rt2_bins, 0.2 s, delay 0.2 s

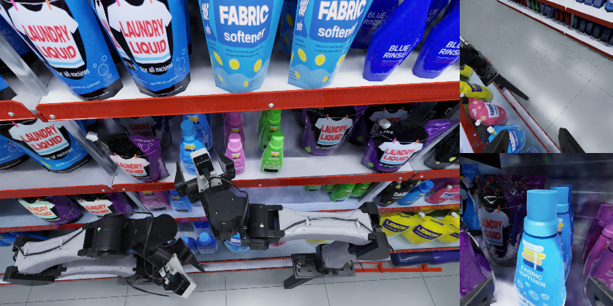R 180 78 460, 93 36 1, 36 -93 2, 92. L -57 104 278, -42 -64 -65, -72 67 -20, 49. Camera -136 -3 969, 54 1 -84, -3 -100 -3

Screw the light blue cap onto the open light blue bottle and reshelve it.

0 122 126 128 128 128 128 0 128 128 128 128 128 128 118
